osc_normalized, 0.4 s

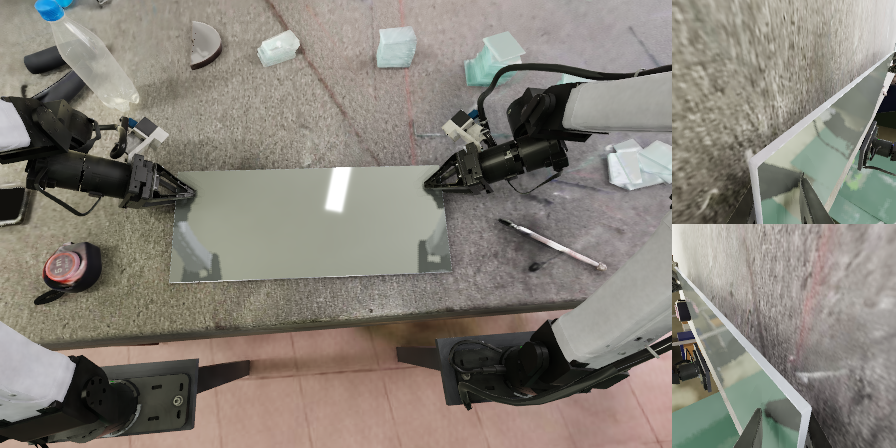R 318 -220 25, 1 79 -61, 11 -61 -79, 24. L 327 229 25, 2 -77 -63, -13 -63 77, 24. Camera 57 -6 541, 36 -5 -93, -8 -100 3

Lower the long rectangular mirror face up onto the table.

[-0.001, -0.006, 0.003, -0.011, 0.004, 0.000, 0.69, -0.003, 0.008, -0.002, 0.008, 0.005, -0.005, 0.71]
